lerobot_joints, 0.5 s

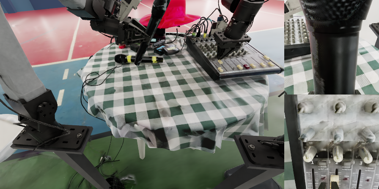R joints 12 97 71 -52 -1 0, 338 -235 83, 18 5 -98, 21 -98 -1, 7. L joints -17 98 60 -14 72 49, 302 50 179, -10 -97 -24, -100 9 2, 36. Camera -168 13 338, 73 11 -68, 10 -99 -5
{"right_j1.pos": 12.3, "right_j2.pos": 97.4, "right_j3.pos": 70.8, "right_j4.pos": -52.4, "right_j5.pos": -0.7, "right_j6.pos": 0.1, "right_grip.pos": 8, "left_j1.pos": -17.2, "left_j2.pos": 97.6, "left_j3.pos": 60.3, "left_j4.pos": -13.8, "left_j5.pos": 72.1, "left_j6.pos": 48.7, "left_grip.pos": 40}

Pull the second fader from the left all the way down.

{"right_j1.pos": 12.2, "right_j2.pos": 97.4, "right_j3.pos": 70.4, "right_j4.pos": -52.2, "right_j5.pos": 0.1, "right_j6.pos": 0.5, "right_grip.pos": 7, "left_j1.pos": -17.2, "left_j2.pos": 97.6, "left_j3.pos": 60.3, "left_j4.pos": -13.8, "left_j5.pos": 72.1, "left_j6.pos": 48.7, "left_grip.pos": 0}
